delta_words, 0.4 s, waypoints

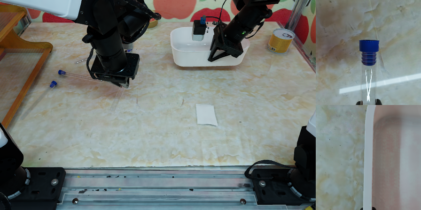R 167 404 571, -42 89 15, 1 -16 99, 4. L -89 391 438, 7 96 27, 98 -2 -20, 13. Camera 483, 0 74 68, 100 0 0

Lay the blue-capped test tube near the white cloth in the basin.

R left 68 up 7 near 67 tipaway 1 ccw 28 tipleft 2 close 4 L left 1 up 53 away 44 tipnear 1 cw 29 close 13
